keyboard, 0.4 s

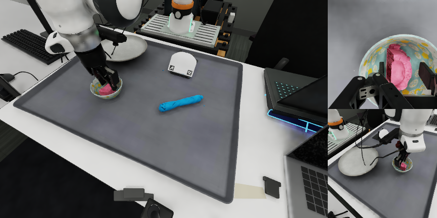R -207 370 360, 4 100 4, 86 -1 -51, 56. Camera 416, 2 83 56, 100 -2 0

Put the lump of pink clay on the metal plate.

> w1 x20
